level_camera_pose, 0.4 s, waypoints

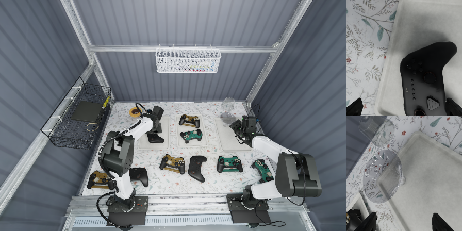R 404 743 520, 13 66 74, 63 52 -57, 63. L -159 764 514, -29 87 39, 95 22 23, 95. Camera 867, 0 77 64, 100 0 0
R601686380513566574563552443063 L460691378471587539595522523095

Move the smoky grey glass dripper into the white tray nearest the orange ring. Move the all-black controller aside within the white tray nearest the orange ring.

R599685384506578562529559424053 L468689377460591507589536529095
